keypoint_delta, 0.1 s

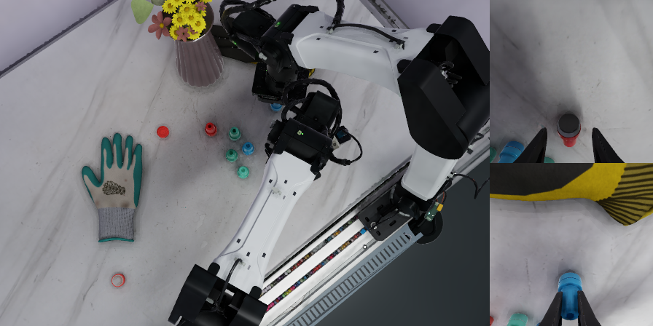R 69 735 270, 2 100 -4, 98 -3 -17, 17. L 91 736 126, 6 100 4, 46 1 -89, 47. Camera 773, 0 98 18, 100 0 0

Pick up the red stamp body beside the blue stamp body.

R497506503488501499516499494 L501519503501500493495502500
